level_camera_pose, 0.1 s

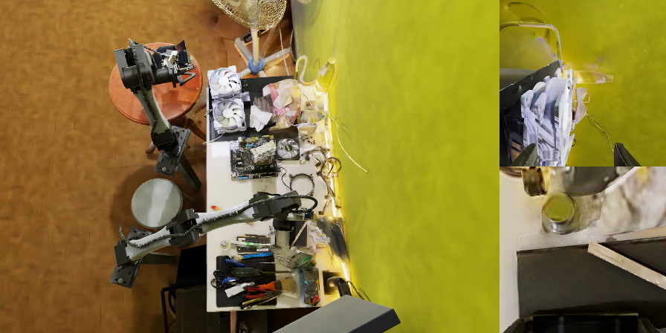R 156 1227 169, 51 86 -8, -14 0 -99, 76. L -241 1152 758, 97 7 25, 6 -100 3, 53. Camera 1255, 0 96 29, 100 0 0
R539807292551586492486500401076 L440788440597507525506400503053

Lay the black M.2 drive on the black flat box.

R544802294559580491484501401064 L440788440597507525506400503054
